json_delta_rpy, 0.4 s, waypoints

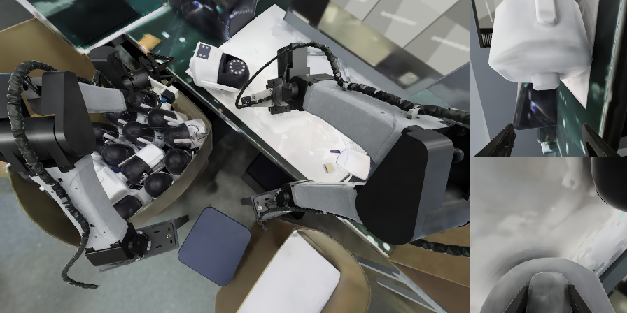R 344 -280 82, 49 -19 -85, 86 0 50, 38. L 525 30 74, 40 -90 -16, -8 14 -99, 68. Camera 56 -6 558, 23 -18 -96, -26 -96 12

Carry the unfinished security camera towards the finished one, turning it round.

{"right": {"position": {"x": -21.5, "y": 6.8, "z": -25.1}, "rotation": {"roll": 2.5, "pitch": 7.0, "yaw": 0.1}, "grip": 0.27}, "left": {"position": {"x": 0.0, "y": 0.0, "z": 0.2}, "rotation": {"roll": 0.0, "pitch": -0.1, "yaw": 0.0}}}
